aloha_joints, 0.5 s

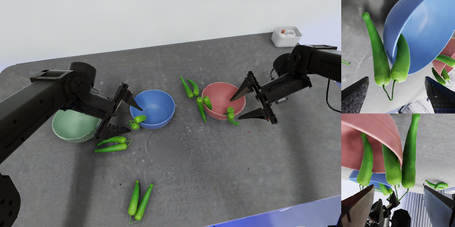R joints -9 122 94 -67 -52 69, 406 -232 112, 5 79 -61, -98 -6 -16, 59. L joints -13 122 101 -52 40 -51, 427 82 105, 3 -68 -73, 53 -61 59, 68. Camera 75 35 607, 57 -11 -81, -18 -98 0
[-0.230, 2.135, 1.762, -0.909, 0.706, -0.898, 0.78, -0.154, 2.130, 1.647, -1.177, -0.899, 1.211, 0.68]

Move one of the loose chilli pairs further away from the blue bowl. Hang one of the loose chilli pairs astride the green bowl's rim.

[-0.295, 1.732, 1.383, -0.826, 0.469, -0.644, 0.78, -0.078, 2.179, 2.052, -1.408, -0.675, 0.960, 0.62]
